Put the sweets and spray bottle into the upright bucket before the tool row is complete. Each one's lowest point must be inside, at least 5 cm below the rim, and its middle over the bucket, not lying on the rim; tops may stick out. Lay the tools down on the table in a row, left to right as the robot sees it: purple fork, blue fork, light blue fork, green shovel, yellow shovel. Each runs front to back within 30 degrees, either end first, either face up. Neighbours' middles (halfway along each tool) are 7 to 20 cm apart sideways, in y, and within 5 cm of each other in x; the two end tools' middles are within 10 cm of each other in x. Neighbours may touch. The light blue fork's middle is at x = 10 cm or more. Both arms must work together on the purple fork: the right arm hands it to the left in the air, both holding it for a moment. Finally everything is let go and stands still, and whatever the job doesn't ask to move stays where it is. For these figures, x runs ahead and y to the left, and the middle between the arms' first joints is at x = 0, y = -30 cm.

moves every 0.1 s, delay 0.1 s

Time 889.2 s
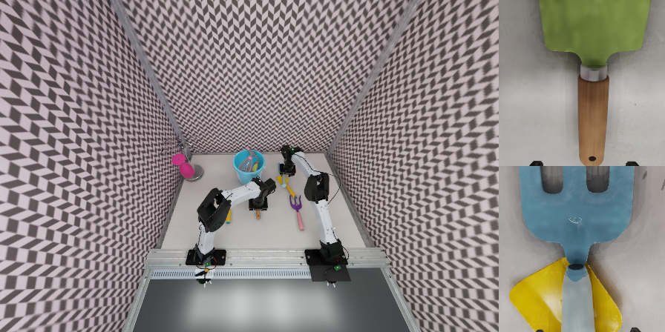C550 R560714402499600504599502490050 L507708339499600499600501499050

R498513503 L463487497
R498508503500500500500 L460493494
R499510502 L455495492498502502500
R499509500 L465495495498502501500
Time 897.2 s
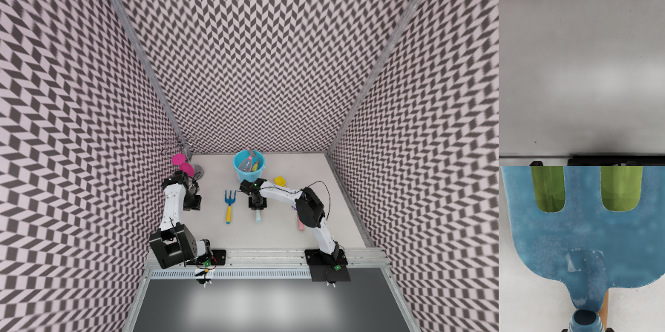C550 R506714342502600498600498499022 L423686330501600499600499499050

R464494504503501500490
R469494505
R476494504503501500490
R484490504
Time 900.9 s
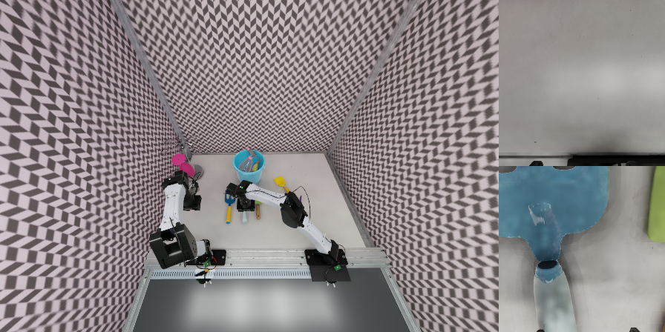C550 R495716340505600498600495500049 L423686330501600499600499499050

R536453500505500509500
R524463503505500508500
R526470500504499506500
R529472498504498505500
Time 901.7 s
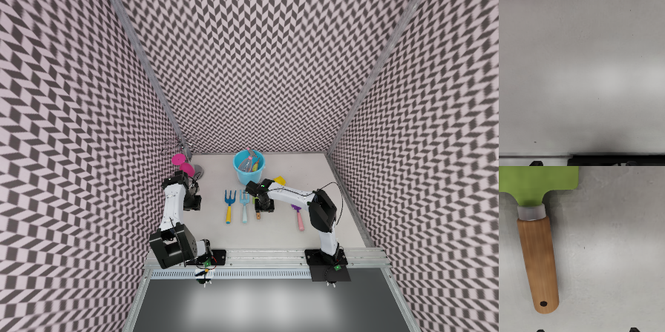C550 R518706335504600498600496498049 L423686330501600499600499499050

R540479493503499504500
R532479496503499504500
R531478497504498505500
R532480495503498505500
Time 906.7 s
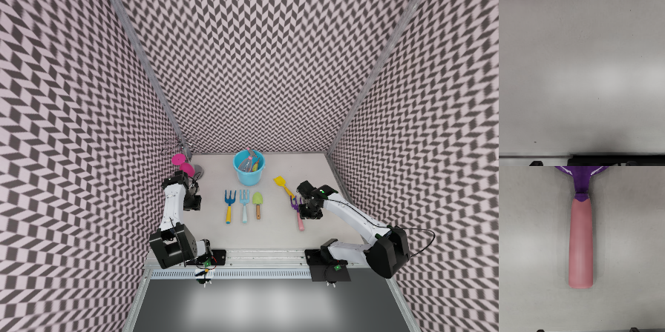C550 R571697322501600498600499500050 L423686330501600499600499499050

R495526512505501503500
R497532509503501502500
R498536508
R499539505
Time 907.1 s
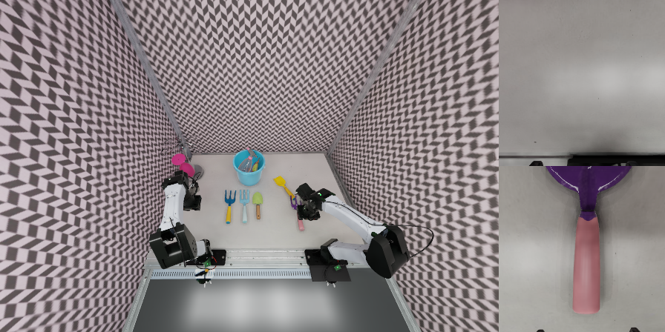C550 R571705325499600503600501500050 L423686330501600499600499499050

R500536502499500500500
R500529502
R501525501500500500500
R502522499
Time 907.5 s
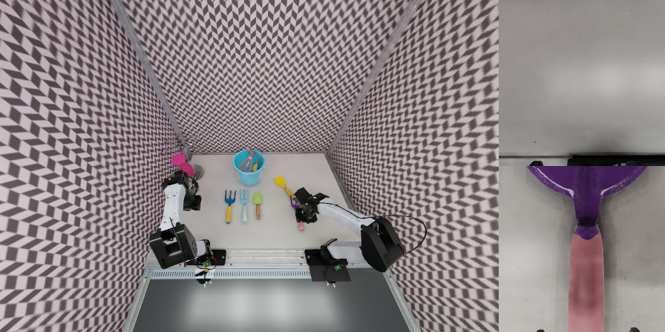C550 R571715324499600501600501499050 L423686330501600499600499499050

R502519498498500499500
R502517497
R502514497
R503513496
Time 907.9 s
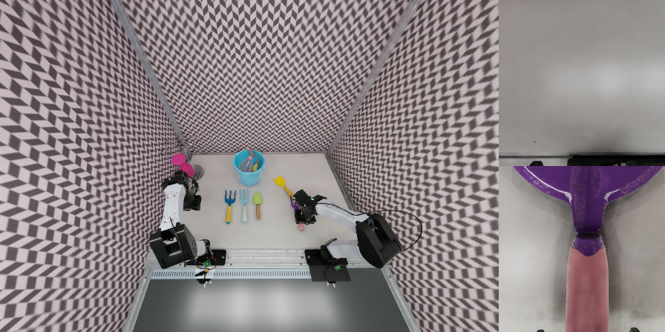C550 R571720325499600501600501499050 L423686330501600499600499499050

R503513495
R504514494497500498500
R504512494497500498500
R504509494496500498460
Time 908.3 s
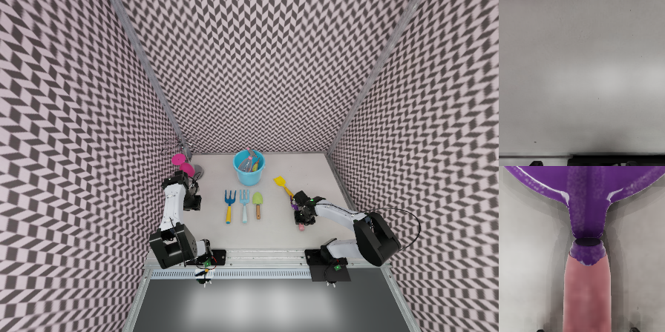C550 R571722324499600501600501499050 L423686330501600499600499499050

R504508493496500499460
R504508492496500499469
R504508492496500498475
R504508492496500498475
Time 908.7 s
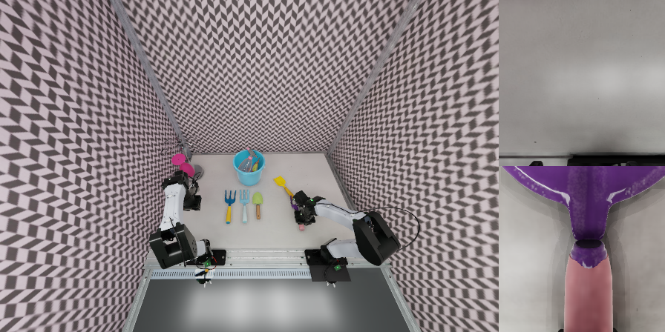C550 R571722324500600501600500499026 L423686330501600499600499499050

R504508493496500498475
R504508492496500498490
R504508492496500499490
R504508492496500499490
R504508493496500498490
R506498488494500498490 L502500500501500499500
R507487483492500497490 L503500501501500498500
R501474487494500502490 L514499502502500491500
R493463495497499506490 L525497504503501485500
R484461502501499514490 L537495507505501478500
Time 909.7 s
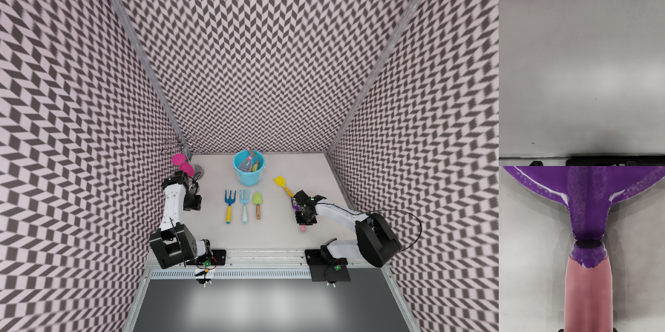C550 R572718322499600498600500499026 L424686331503600499600497499050

R479465503501498519490 L545494508505502473500
R477470500500497522490 L549492508505503471500
R473471499500496525490 L551492508505503469500
R469470501501495527490 L553492508504504469500
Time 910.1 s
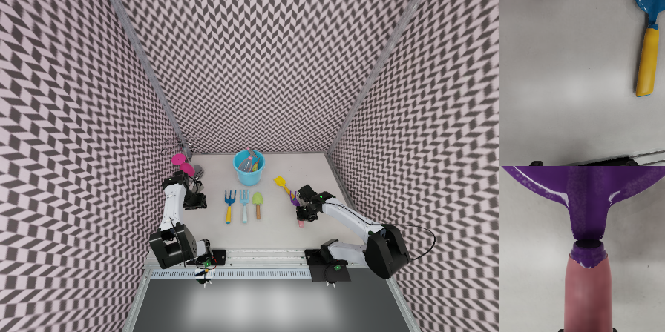C550 R566708325482598501598518499026 L434685333524597505597476498050

R466469502502495529490 L553493508503505468500
R464469504502494530490 L554492508502505468500
R462468505503494531490 L553492509502504467500
R458471508505494532490 L552490511502504467500
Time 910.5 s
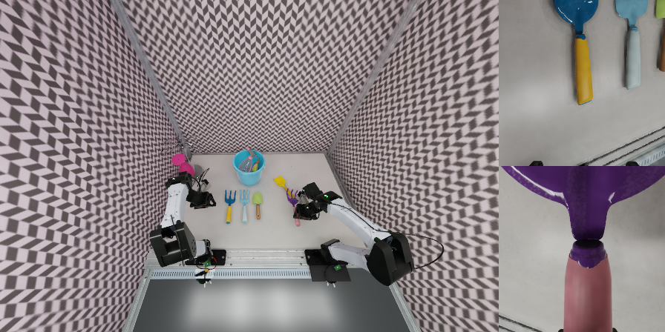C550 R558701325458591501591542500026 L447683335549587506587451494050

R455473510506495533490 L552489513503503467500
R453478510506495534490 L551488514503503467505
R453484508505495534490 L550487514504503467505
R453486507504496533490 L549486515505503467508
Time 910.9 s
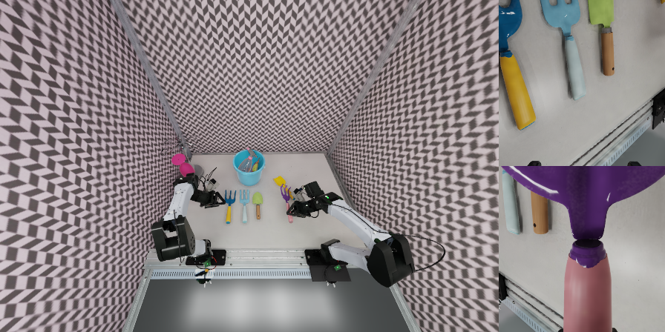C550 R548695327435576503576565505026 L461683337571570505570430489053

R452484508504495534490 L548485516506502467506
R453479509505495534490 L548484515506503466500
R454475510505496534490 L547482516507503466500
R455468510506496535490 L546482514506504466500
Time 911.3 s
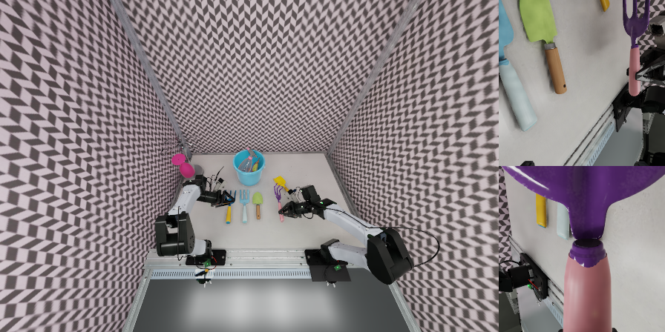C550 R536695329417555503555583507026 L475682339587548504548414484060

R458464510507495534490 L543482511504504468500
R469467509507496527490 L531482509503503475500
R473465507509496525490 L526480509504503478500
R477466505509496523490 L523477509506503480500
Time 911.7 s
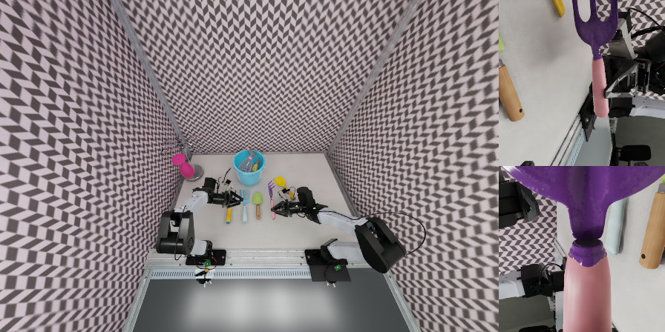C550 R525691331406533503533594508026 L486683341596527502527405484060

R478471502508496522490 L524478506507504482500
R482474501507496519490 L521478506507504484500
R485476500507497516490 L517477506506504486500
R488477499507497514490 L514479505504504488500
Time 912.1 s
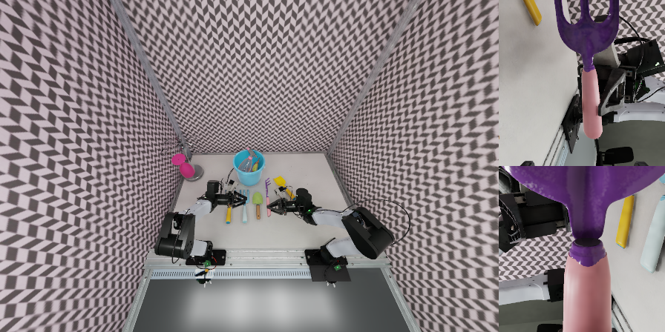C550 R519687333402517503517598510026 L492682341599514503514402484060

R490481497506497512490 L513484503502504490500
R492486496505497511490 L512488501501504491500
R492489496504498510490 L512489499501504491500
R493490496504498508490 L510490499502503492500
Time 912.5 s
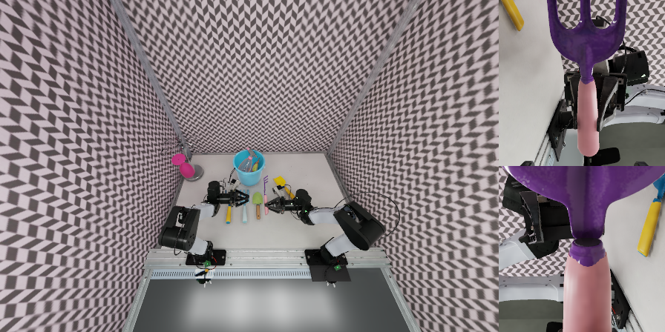C550 R516684334400508502508599512026 L496681343600506503506401487060

R496490496504498507490 L507488498504503494500
R498490497505499505490 L504487498506502496500
R499493497504499504490 L503489498506502497500
R499495497504499503490 L503493497504502498500
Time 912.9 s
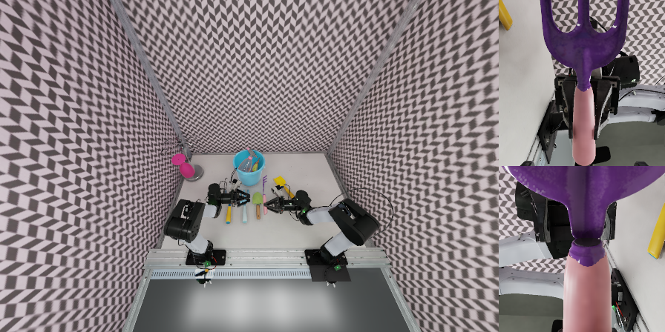C550 R515682334400504502504599512026 L497680343600501502501401488060

R499496497503499503490 L503496497503502499500
R499498497503499502490 L502498498502502500500
R500499497
R500499498
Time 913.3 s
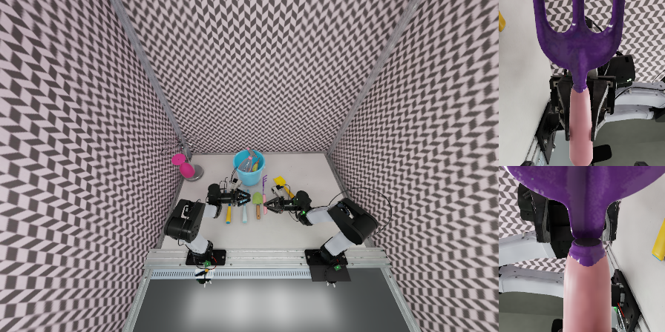C550 R514681334400502501502599515026 L498678343600500501500401486060

hold
hold
hold
hold
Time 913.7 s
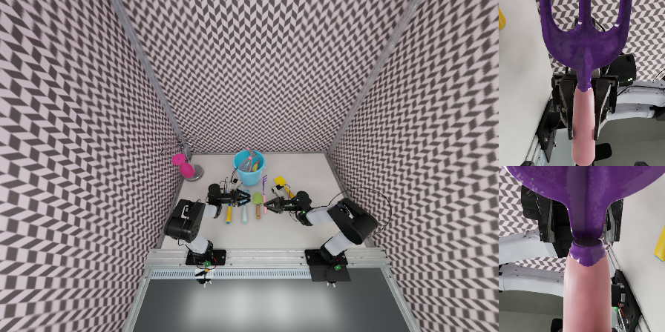C550 R514681333400501501501599516026 L498679342600500500500401486060

L500498501
L500497501
L500497501
L500498500
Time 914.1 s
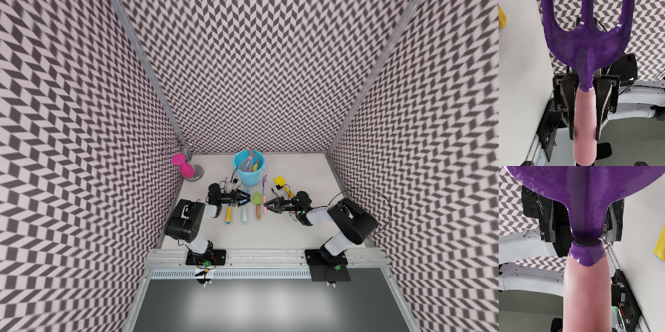C550 R514681333400501501501599516026 L498679343600500500500401486060

hold
hold
L512499503501497499500
L523499507501495499500
L533499508501495499500
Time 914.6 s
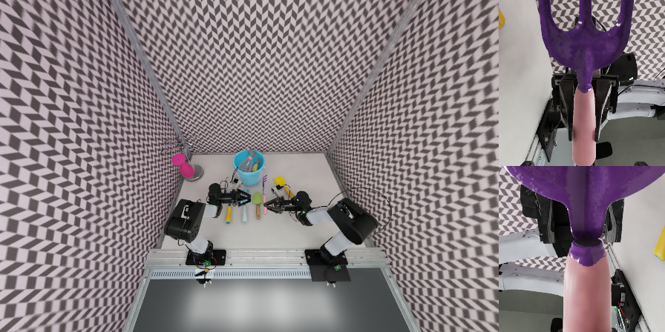C550 R514681333400501501501599516026 L500679342600500499500401485060

L533501511499494500500
L528502512498493500500
L523503511498494500500
L518506510497494501500
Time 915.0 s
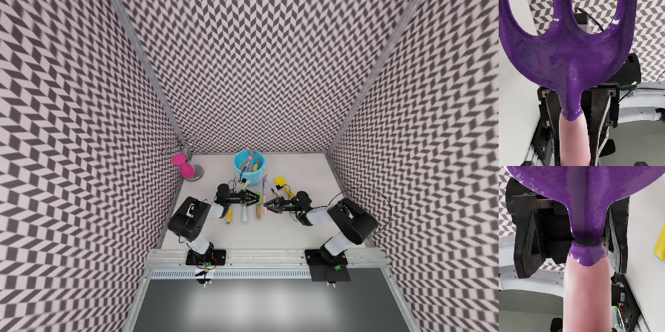C550 R514681333400501501501599516026 L511677341600500497499402482060

L515506510497495501500
L513505508497496501500
L509506508497496501500
L507508507496496501500
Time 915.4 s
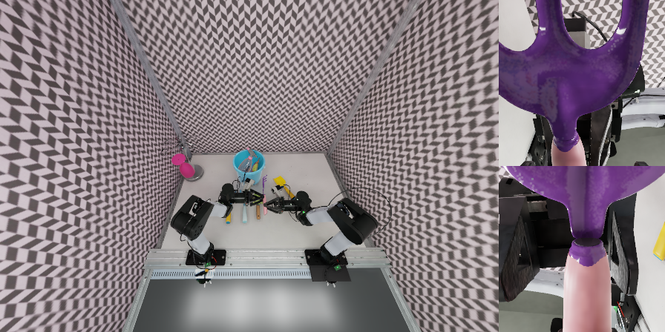C550 R514681333400501501502599515026 L516677341600500498499402482060

L507508506496497501500
L509507506496498501500
L510506505497498501500
L507506505497498501500
